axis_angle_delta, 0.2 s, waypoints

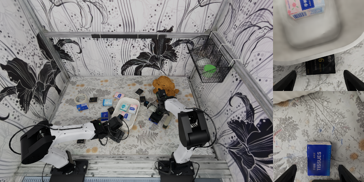R 308 -208 58, 15 23 -96, 85 -53 0, 75. L 192 51 51, 34 -21 -91, -52 -85 0, 86. Camera -142 -84 888, 63 1 -77, 1 -100 0

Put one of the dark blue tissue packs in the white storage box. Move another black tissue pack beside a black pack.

right position: 0.0 -0.1 -0.8; rotation: -0.56 -0.80 -0.22 0.1; gripper: 7.7
left position: -0.1 0.0 -0.8; rotation: 0.21 0.94 0.26 0.2; gripper: 8.7
